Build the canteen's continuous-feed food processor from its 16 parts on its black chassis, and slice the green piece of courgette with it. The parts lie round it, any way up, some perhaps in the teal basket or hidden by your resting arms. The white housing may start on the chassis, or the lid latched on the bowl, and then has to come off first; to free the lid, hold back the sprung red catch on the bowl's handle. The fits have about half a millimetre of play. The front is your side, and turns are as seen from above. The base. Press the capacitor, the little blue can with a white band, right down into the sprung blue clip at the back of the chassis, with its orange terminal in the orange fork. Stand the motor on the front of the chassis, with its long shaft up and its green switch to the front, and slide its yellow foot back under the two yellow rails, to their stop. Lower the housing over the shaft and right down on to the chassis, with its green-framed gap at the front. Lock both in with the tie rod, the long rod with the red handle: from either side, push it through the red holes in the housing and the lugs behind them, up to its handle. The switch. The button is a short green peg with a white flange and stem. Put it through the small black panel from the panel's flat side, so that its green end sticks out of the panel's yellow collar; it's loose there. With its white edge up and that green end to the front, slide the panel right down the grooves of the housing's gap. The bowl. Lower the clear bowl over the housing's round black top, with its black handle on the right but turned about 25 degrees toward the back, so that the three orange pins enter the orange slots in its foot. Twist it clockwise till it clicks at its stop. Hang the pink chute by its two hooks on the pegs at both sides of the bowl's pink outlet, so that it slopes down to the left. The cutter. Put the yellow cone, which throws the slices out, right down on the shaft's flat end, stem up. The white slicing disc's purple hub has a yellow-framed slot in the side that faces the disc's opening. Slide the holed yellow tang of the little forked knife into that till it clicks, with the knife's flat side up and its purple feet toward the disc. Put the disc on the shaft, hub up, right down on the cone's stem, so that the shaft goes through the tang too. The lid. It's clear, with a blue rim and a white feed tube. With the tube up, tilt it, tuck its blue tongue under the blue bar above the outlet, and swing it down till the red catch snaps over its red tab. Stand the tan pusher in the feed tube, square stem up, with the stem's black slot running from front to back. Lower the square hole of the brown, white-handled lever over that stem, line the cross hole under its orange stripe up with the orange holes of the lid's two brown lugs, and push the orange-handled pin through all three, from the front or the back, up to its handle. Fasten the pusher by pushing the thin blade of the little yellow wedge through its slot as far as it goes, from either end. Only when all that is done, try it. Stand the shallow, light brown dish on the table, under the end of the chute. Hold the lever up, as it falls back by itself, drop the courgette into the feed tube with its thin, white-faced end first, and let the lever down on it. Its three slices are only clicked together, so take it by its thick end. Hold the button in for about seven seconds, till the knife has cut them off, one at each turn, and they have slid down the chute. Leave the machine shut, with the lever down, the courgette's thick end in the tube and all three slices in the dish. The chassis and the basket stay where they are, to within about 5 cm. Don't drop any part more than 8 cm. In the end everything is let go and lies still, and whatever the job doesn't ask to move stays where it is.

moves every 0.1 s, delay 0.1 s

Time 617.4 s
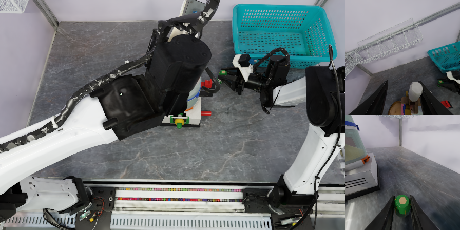C567 R537662362412518544544497590029 L497584338504521598594534489060

R498491498507500509490
R499492496504500505490
R499493497504500503490
R499498496
R499501495
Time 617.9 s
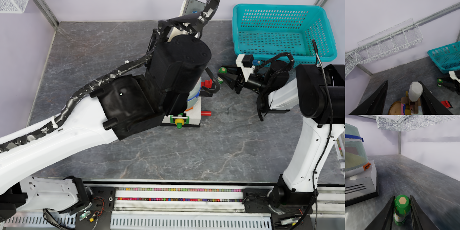C567 R537659363411508545545497589029 L497584338504521598594534489060

R499502496
R500501497
hold
hold
hold
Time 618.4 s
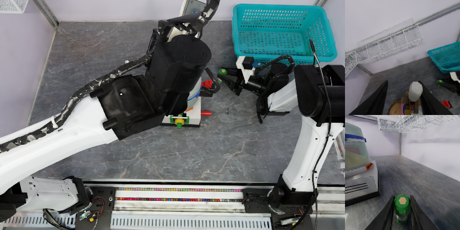C567 R537660362411506545545496589029 L497584338504521598594534489060

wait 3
R500502501
R501503501
R501504501
R500504501
R500503501
R500503502
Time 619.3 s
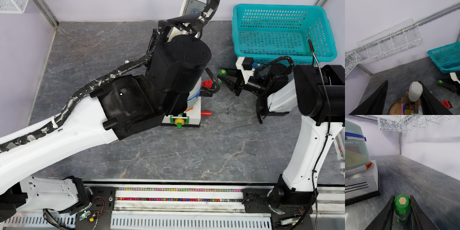C567 R537661362411506545545496589029 L497584338504521598594534489060

R500502502
R500501502
R500499502
R500498502
R500498502
R500498502
R500498502
R500499502
R500499502
R500499502
R500499502
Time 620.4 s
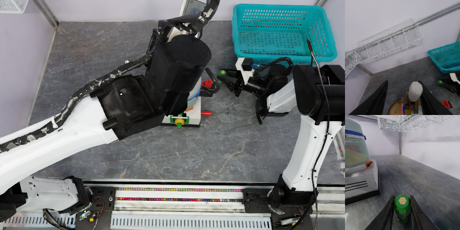C567 R537661362411506545545496589029 L497584338504521598594534489060

R500499502
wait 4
R500501500
R500502501
R500503501
R500503501
R501502500
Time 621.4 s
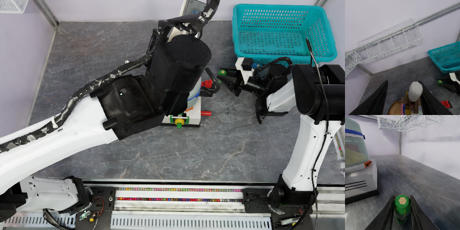C567 R537662362411506545545496589029 L497584338504521598594534489060

R501503500
R500504500
R500505500
R500505499
R501505499
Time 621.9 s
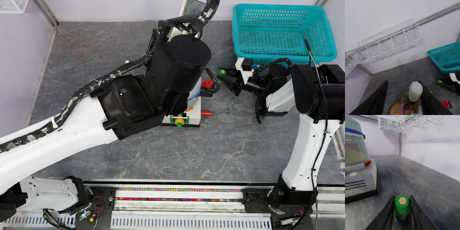C567 R537662363411505545545494589029 L497584338504521598594534489060

R501505499
R500505499
R500505499
R501505499
R501505499
R500505498
R500505499
R501505499
R500505499
R501505499
R501504499
R500504499
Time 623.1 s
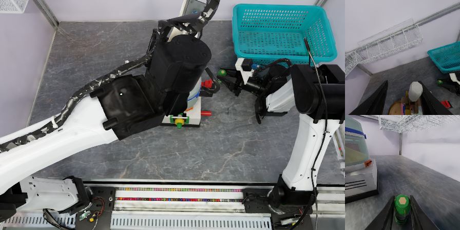C567 R537662362411505544544494590029 L497584338504521598594534489060

R500504499
R500504499
R500504499
R500504498
R501504498
R501504498
R501505497
R501505497
R501505497
R501505498
R500504498
R500505498
R500504498
R500505498
R500505498
R500505498
R500505498
R500506498
R500507498
R500508497496500500490
R500509497495501500490
R500511497495501500490
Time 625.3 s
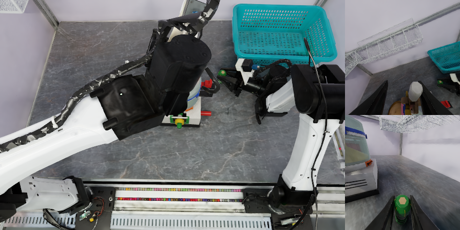C567 R537662362410505544544493590029 L497584338504521598594534489060

R500512497494501500490
R500513497493501500490
R500514497493501500490
R500515497492501500490
R500517497492501500490
R500517497492501500490
R500516497492501500490
R500515497492501500490
R500516497492501500490
R500516497492501500490
R500516497492501500490
R500516497492501500490
R500515497491501500490
R500513497493501500490
R500510498494500500490
R500507499495500500490
R500505499497500500490
R500502500
R499500500499500500490
R500499500
R499497500
R499496500
R500494500
R499493500
R499491500
R500491500
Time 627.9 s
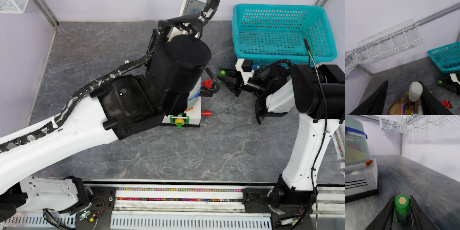C567 R537662362410505544544493590029 L497584338504521598594534489060

R499491500
R500491500
R499491500
R499491500
R499491500
R499491500
R499491500
R499491500
R499491500
R499491500
R499491500
R499491500
R500489500
R500487500
R500485500
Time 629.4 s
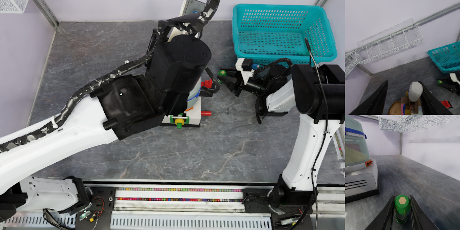C567 R537662362410505544544495590029 L497584338504521598594534489060

R499483500
R499481500
R499479500504500500490
R499474501507500500490
R499474501508499500490
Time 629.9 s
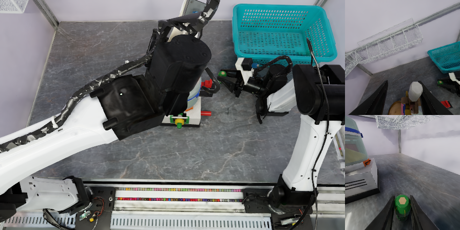C567 R537663362411508545545501589029 L497584338504521598594534489060

R499474501508499500490
R498474501509499500490
R498474501509499500490
R498474501509499500490
R499474502509499500490
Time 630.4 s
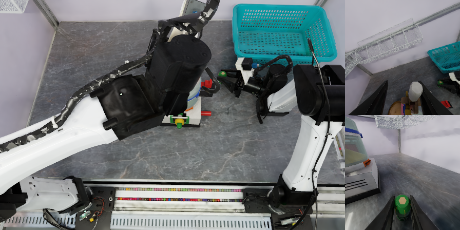C567 R537663362411509545545502589029 L497584338504521598594534489060

R499477503509499500490
R499485502507499500490
R499492501505499500490
R499496500503499500490
R499497500
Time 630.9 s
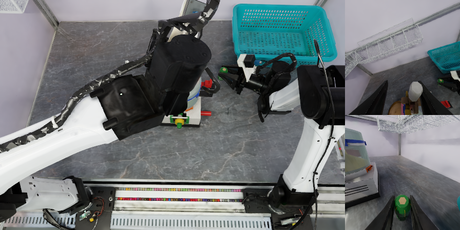C567 R537658362411506545545496589029 L497584338504521598594534489060

R499498501
hold
hold
hold
hold
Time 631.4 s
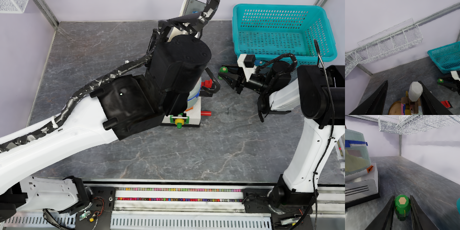C567 R537657362411506545545495589029 L497584338504521598594534489060

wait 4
R500499500
R500497500
R500495500
R500492500
R500489499
R501487499
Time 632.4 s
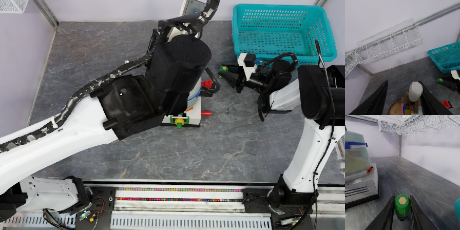C567 R537656363411505545545494589029 L497584338504521598594534489060

R501485499
R500486498
R500484497
R500482497
R500480496
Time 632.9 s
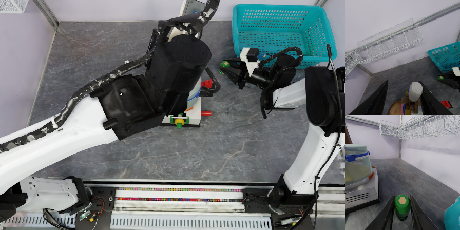C567 R537649363411504545545492589029 L497584338504521598594534489060

R500478496497500500490
R500476495497500500490
R500475494496501500490
R499472493496500500490
R499471493495499500490
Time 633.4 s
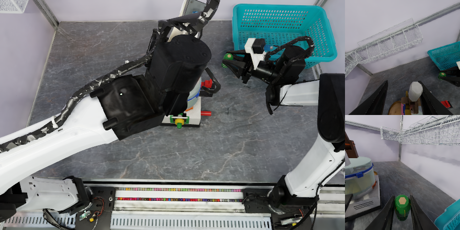C567 R537637362411504545545491589029 L497584338504521598594534489060

R499470492495497500490
R498468492495496499490
R496467489494493499490
R495467486494492499490
R492469481493490499490
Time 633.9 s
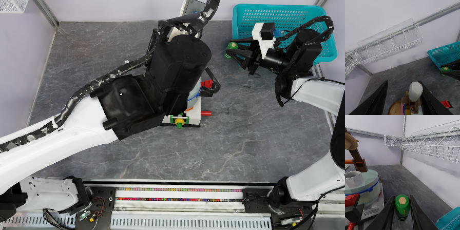C567 R537621359409504541541489591029 L497584338504521598594534489060

R488473477492488499490
R484477473492487498490
R481480470492487498490
R477486467492487499490
R476490467492488499490
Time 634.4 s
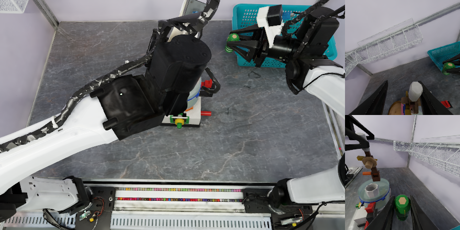C567 R532608352405506529528490595029 L497584338504521598594534489060

R475496469493489499490
R475498472494490499490
R476500474495492499490
R477501476495493499490
R479504479495495499490
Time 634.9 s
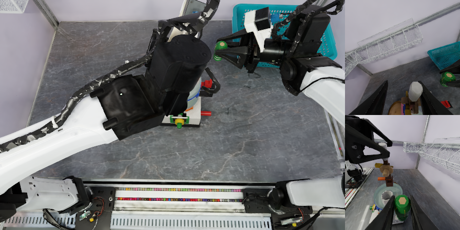C567 R522604343402508517516492598029 L497584338504521598594534489060

R481507482495496499490
R488511488494499499490
R489512491494500499490
R490511492495501499490
R491508493496500499490
